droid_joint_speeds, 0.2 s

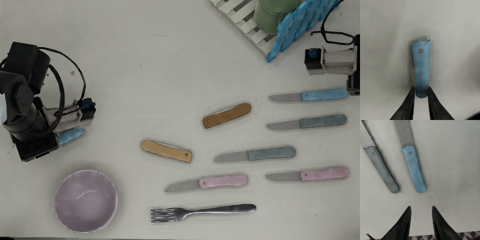R joints -3 106 77 -58 1 -84, 344 -322 57, 3 -2 -100, 99 -12 3, 35. L joints -10 90 49 -51 -1 54, 234 266 18, -3 1 -100, -90 -43 2, 23. Camera -2 -3 853, 32 1 -95, 1 -100 -1

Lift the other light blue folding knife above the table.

[0.00, 0.00, 0.00, 0.00, 0.00, 0.00, 0.62, -0.10, -0.09, 0.37, -0.44, -0.01, -0.30, 1.00]
